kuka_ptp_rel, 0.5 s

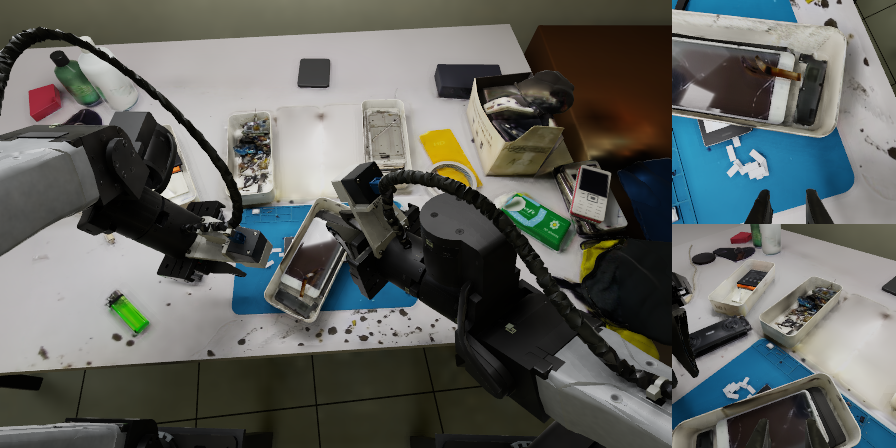R joints 36 66 24 19 -11 -4, 271 2 145, 63 68 -39, 73 -68 -1, 21. L joints 0 88 55 -59 32 107, 241 141 80, -4 -53 -85, -96 25 -11, 21. Camera 52 -3 549, 48 2 -88, 2 -100 -1

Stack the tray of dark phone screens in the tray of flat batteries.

R: GRIP(21.8)
L: PTP_REL {A1 -3.55, A2 -1.20, A3 -1.56, A4 -0.11, A5 0.76, A6 1.03}
L: GRIP(21.8)
